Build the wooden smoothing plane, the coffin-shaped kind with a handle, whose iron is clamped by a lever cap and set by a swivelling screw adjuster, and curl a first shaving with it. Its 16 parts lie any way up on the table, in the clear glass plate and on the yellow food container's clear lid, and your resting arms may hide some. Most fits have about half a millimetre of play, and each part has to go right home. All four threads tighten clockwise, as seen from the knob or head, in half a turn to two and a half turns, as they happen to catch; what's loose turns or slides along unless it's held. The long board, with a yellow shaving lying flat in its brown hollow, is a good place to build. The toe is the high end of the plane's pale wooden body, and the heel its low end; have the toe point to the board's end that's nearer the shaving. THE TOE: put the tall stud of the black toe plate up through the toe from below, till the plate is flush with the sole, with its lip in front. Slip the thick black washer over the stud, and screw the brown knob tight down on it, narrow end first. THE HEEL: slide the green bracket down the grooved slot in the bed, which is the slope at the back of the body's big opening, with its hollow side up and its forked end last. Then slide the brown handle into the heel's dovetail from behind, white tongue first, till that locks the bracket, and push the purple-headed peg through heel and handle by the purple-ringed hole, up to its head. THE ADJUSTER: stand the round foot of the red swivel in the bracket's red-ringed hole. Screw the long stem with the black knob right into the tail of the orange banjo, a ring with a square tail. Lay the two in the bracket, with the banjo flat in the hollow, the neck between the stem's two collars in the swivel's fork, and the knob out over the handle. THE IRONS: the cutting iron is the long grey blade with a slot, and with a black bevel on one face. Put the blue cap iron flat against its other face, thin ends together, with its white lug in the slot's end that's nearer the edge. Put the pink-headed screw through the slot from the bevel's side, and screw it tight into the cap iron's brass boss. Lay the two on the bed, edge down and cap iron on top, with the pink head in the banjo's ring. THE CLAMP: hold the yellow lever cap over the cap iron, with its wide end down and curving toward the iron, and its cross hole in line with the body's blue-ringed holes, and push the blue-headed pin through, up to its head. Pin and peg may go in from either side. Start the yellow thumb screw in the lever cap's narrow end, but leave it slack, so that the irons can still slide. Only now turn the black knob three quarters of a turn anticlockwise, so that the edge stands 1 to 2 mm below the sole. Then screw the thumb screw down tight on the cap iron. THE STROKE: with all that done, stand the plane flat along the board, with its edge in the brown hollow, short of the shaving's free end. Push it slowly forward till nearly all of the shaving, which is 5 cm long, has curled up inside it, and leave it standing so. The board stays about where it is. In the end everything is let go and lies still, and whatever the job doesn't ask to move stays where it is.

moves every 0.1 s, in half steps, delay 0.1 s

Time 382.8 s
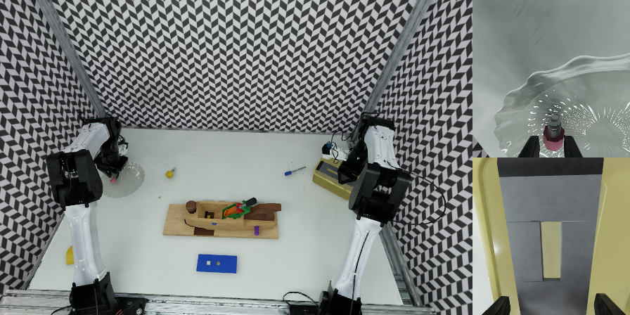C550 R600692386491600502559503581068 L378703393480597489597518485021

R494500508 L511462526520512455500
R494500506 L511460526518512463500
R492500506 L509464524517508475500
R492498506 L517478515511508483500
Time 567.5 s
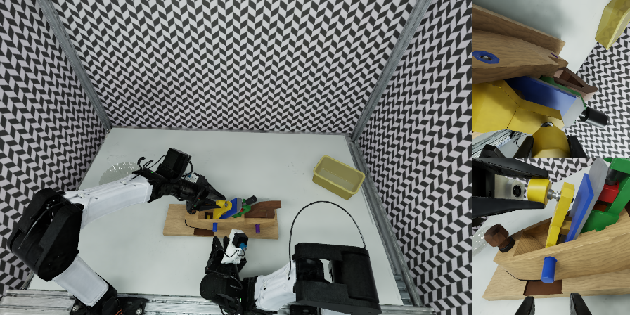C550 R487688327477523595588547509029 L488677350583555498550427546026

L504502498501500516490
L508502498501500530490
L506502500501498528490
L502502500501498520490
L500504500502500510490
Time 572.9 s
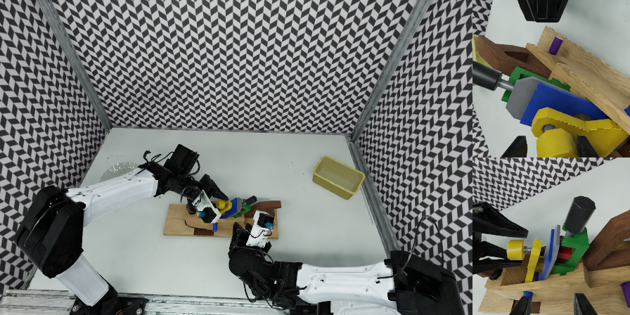C550 R504674334478536591590544505036 L490676350574567499439567457041

R513512517444476466500 L498498496
R520518507441474469500 L496500496
R528516499439476475500 L498500496
R530510489437476481500
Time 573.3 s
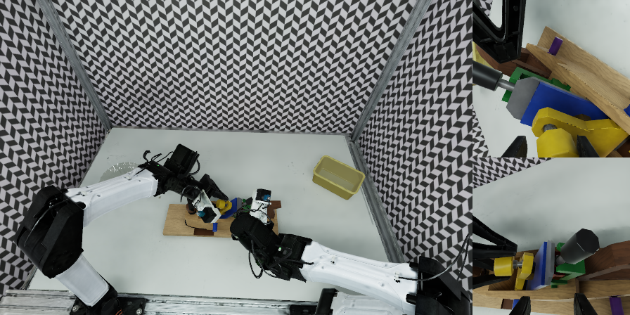C550 R507671340477558578594535501036 L489676349574567498439566457041

R529502483435478489500
R529498479436480493500
R527496475434480499500
R525492471434482503500
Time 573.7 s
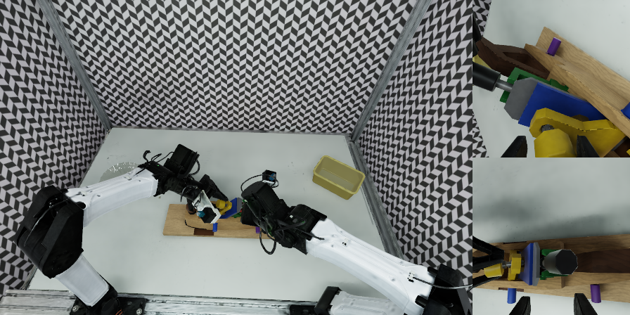C550 R512667342475577559594534496036 L489677349574568498439566457041

R521482473436484511500
R517474471437484515500
R515470475439486523500
R511466477441488527500
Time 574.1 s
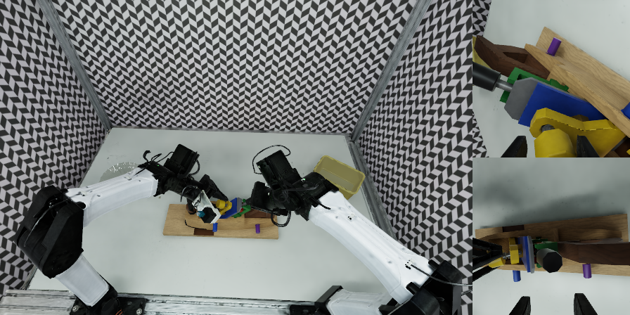C550 R516661344468588537591538487036 L489677349574568498439566457041

R509466484445490532500
R506464490448492536500
R506470498452496542500
R506474506456498546500
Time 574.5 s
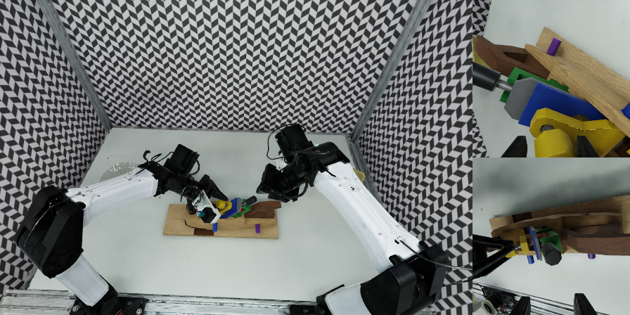C550 R520655347455588518584548476036 L489677349574568498439566457041

R498506504464498542500
R488526503472496537500
R482538499479496531500
R482540501485498525500
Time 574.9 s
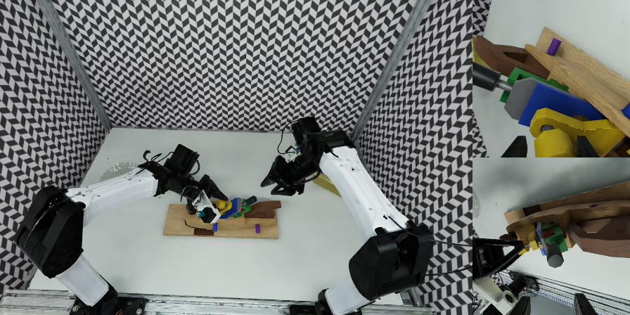C550 R520658349442581506575556466036 L489677349574568498439566457041

R482534503491498518500
R480526505497498514500
R480522503497498512500
R480520501496498510500
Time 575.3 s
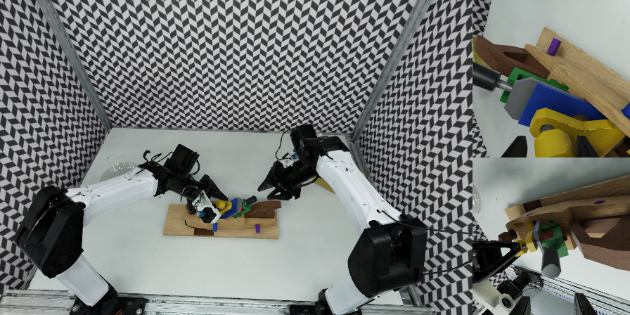C550 R519662349439579505573559465036 L489677349574568498439566457041

R482518499494498508500
R480518497494498508500
R480520493494498508500
R484518493492498506500
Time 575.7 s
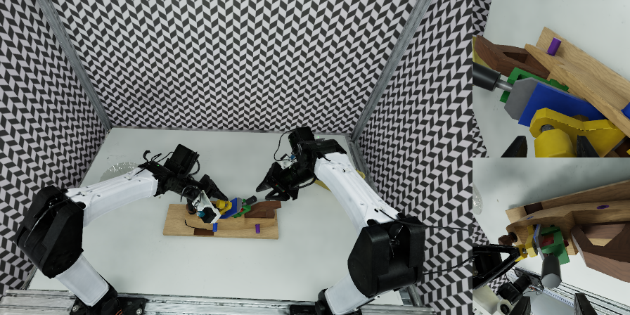C550 R518665350438578506572560465036 L489677349574568498439566457041

R486512495494498506500
R488506497494498506500
R490506494494498506500
R492506494492498506500
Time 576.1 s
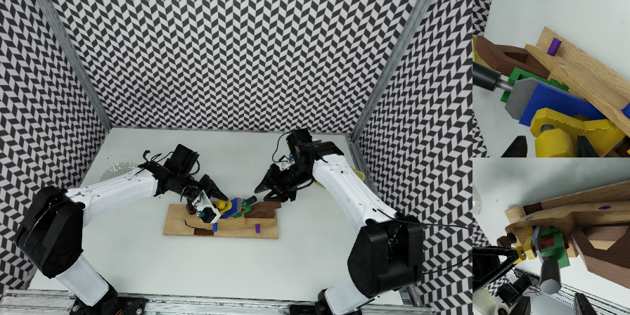C550 R517665350438578506572560465036 L489676349574567498439566457041

R492506492492498506500
R492506492492498504500
R496504494494498504500
R498502494
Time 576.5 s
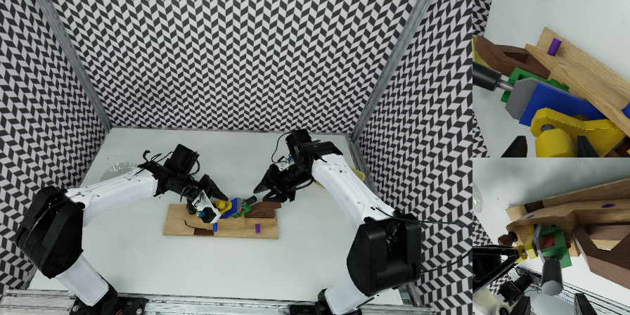C550 R516666350436577504571561465036 L489676349574567498439566457041

R500502494
R502502496
hold
hold
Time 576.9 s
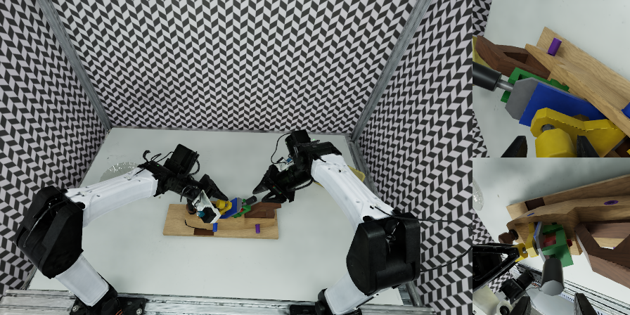C550 R516666349435576503570561464036 L489676349574567498439566457041

hold
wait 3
R498502502494508500500
R498504502488518501500
R496504502480526501500
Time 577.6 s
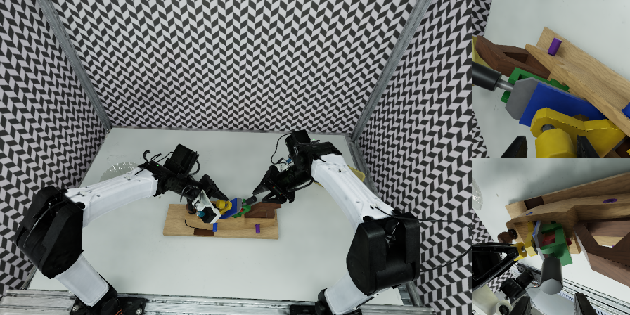C550 R516666349435576502570560461036 L489676349574567498439566457041

R496506502478530501500
R492502506478532503500
R492504506476532503500
R490504506476532503500
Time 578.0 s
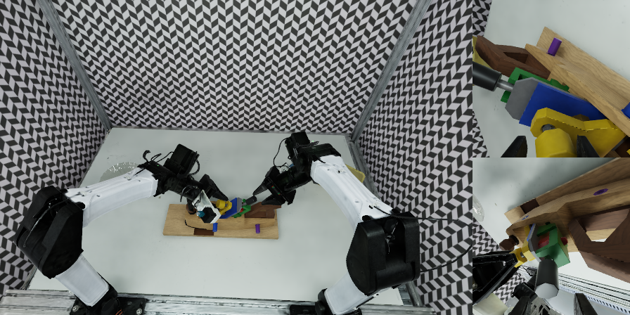C550 R516668348435576502563555445036 L489676349574567498439566457041

R488504507476532503500
R484508505478530503500
R482510505478528503500
R482512507486522503500
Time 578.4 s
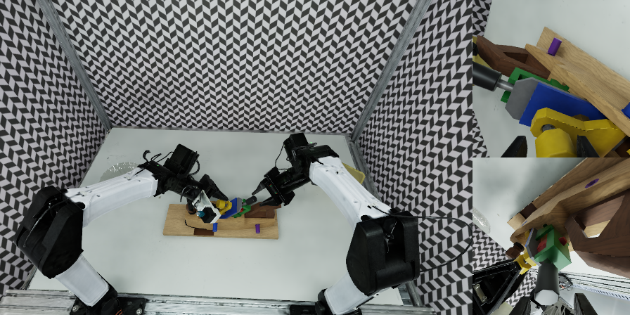C550 R514669348435576501554548431036 L489676349574567498439566457041

R482510509492516502500
R486508509496510502500
R486506509500506502500
R486508509
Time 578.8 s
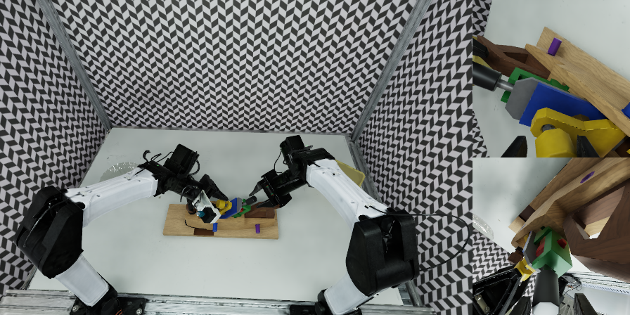C550 R513670348435576502550545426036 L489676349574567498439566457041

R488508507
R486510507
R486510509
R488510507
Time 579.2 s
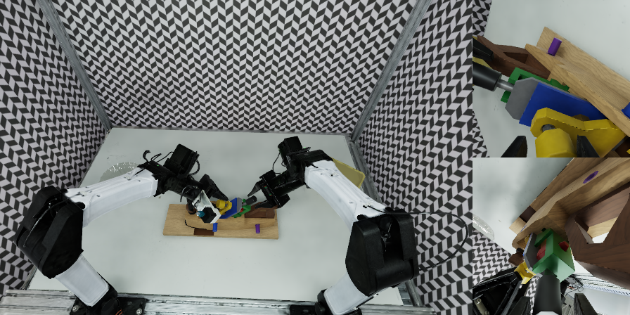C550 R511672348434575502550545426036 L489676349574567498439566457041

R492506508
R494502508
R496500508
R496500506
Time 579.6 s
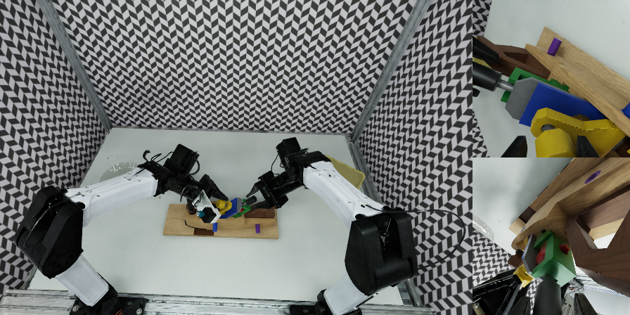C550 R511673348434575502550546426036 L489676349574567498439566457041

R496500506
R496500504
R498502504
hold
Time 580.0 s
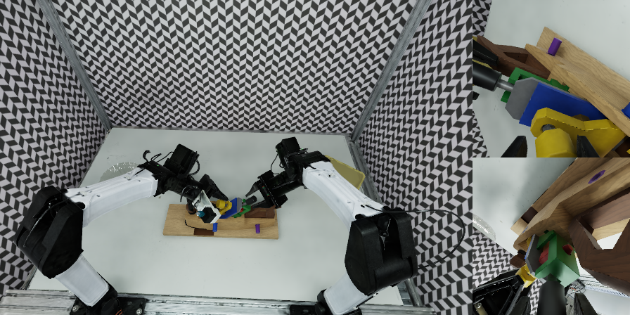C550 R510672349434575503549546426036 L489676349574567498439566457041

hold
hold
hold
R504502498500502498488
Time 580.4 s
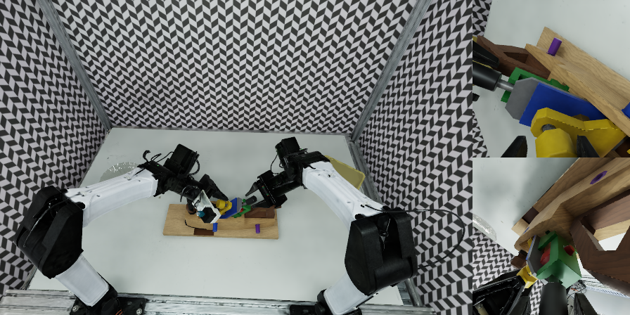C550 R510673349434575503549546426036 L489676349574567498439566457041

R504502498500502498488
R504502498500500498469
R502496500500500500475
R502496500502500500481
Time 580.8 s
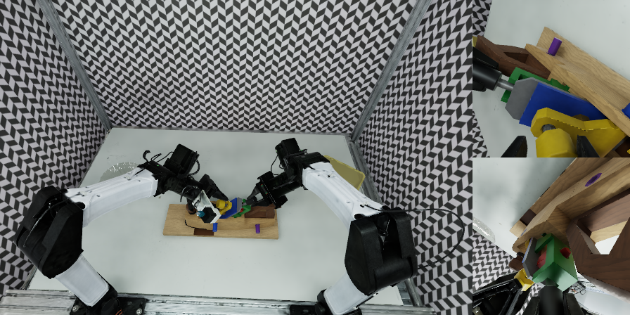C550 R510673349435576503549545425020 L489676349574567498439566457041

R502496500502500500481
R502496500502500500481
R500496500
R498498500
R498498500530466499490
R500498500560432497490
R500498500586404496490
R500498500600388496490
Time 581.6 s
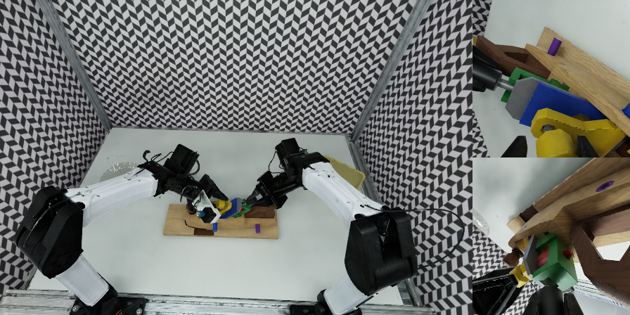C550 R510673349434575503563557448020 L489676349574567498439566457041

R500498500606382495490
R500498500610378495490
R500500500610376495490
R500500500612376495490
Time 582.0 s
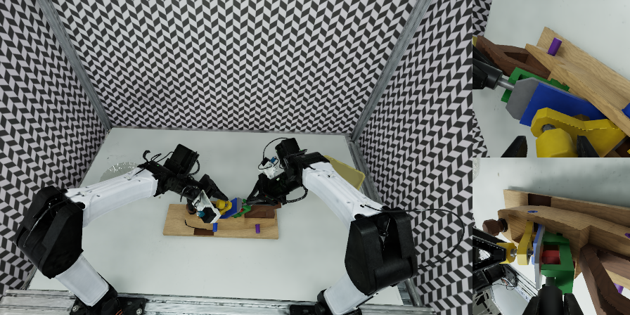C550 R510673349433575503574565519020 L489676349574567498439566457041

R500500500612376493490
R500500500612374493490
R502500500612374493490
R502502502612374493490
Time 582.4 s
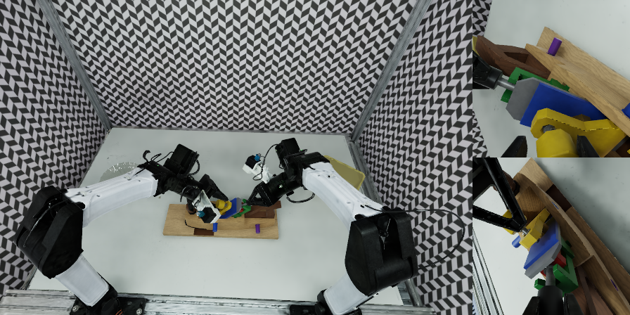C550 R510673349433574502542536583020 L489676349574567498439566457041

R502502502612376493490
R502502502612376493490
R502502502612376493490
R502502502612376493490
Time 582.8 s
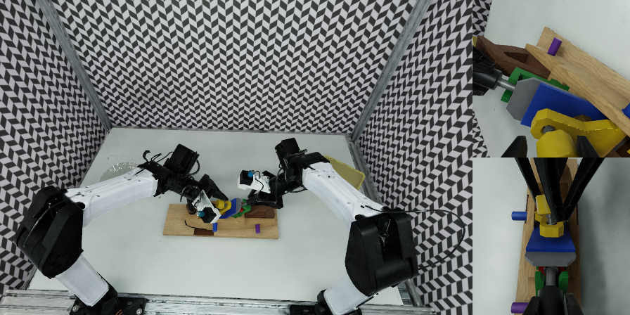C550 R509672349433574501486486598020 L489676349574567498439566457041

R502502504582410496490
R502502504552442498490
R502502504528470499490
R502502504516484499490
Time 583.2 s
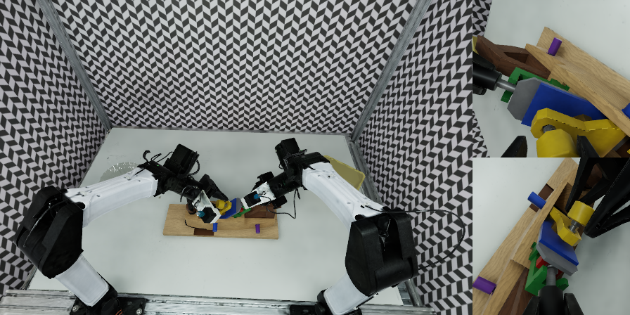C550 R509672349434575501453458578020 L489676349574567498439566457041

R502502502508492500490
R502502502504496500490
R500502502
hold
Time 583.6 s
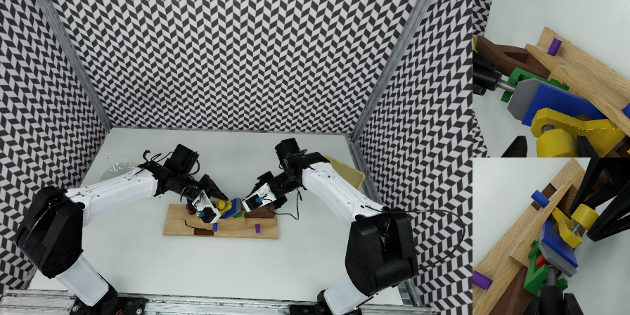C550 R509672349434575501450455574020 L489676349574567498439566457041

hold
R500500502500502500514
R500500502500502500513
R500500502500502500511
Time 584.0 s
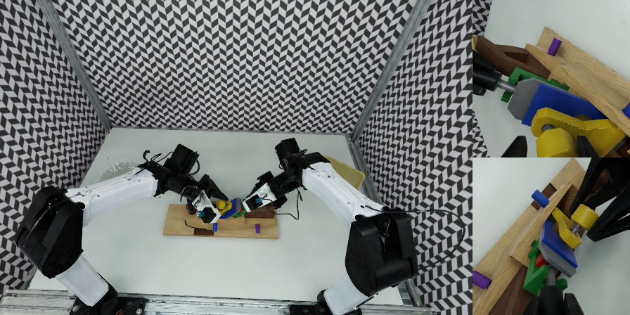C550 R509672350434575502450454573032 L489676349574567498439566457041

hold
R500500494
R500500494
R500500494466534501500
R500498494436568505500
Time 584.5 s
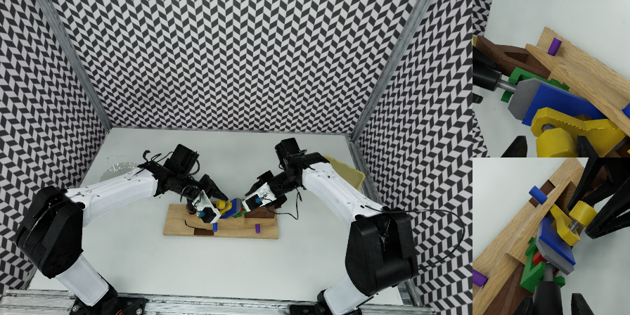C550 R510673350434575503452455576032 L489676349574567498439566457041

R500498494412594506500
R500498494400608506500
R498498494394616507500
R498498496392620507500
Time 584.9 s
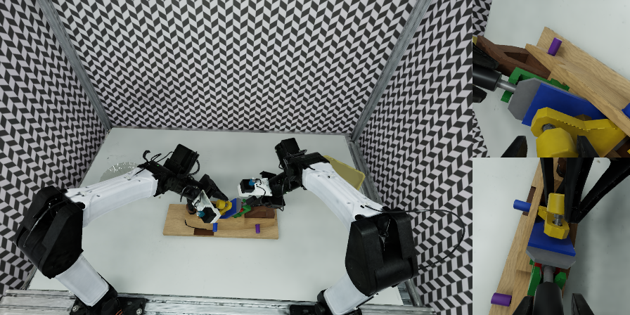C550 R510673350434575503496493600032 L489676349574567498439566457041

R498498496390622507500
R500498498390622507500
R500498498420588506500
R500498498450554504500
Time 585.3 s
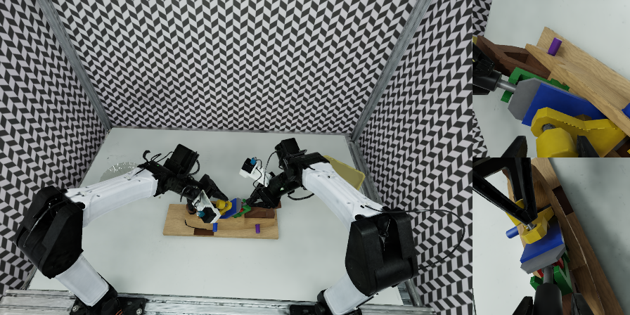C550 R510673350434575503548539578032 L489676349574567498439566457041

R498498498474528503500
R498498498486514503500
R498498498494506502500
hold
